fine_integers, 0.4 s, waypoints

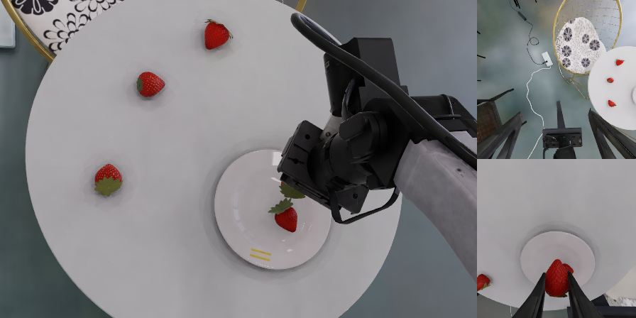R 251 -192 68, 11 5 -99, -15 -99 -6, 28. L 269 345 320, 49 -2 -87, -3 -100 0, 92. Camera -14 -7 700, 38 -15 -91, 27 -93 26
25132,-19194,6767,-30756,2327,-1577,2795,26910,34475,32032,30266,-450,7926,9180

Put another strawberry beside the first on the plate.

25218,-19115,5025,-31008,2341,-994,2778,26919,34472,32052,30262,-451,7940,9180
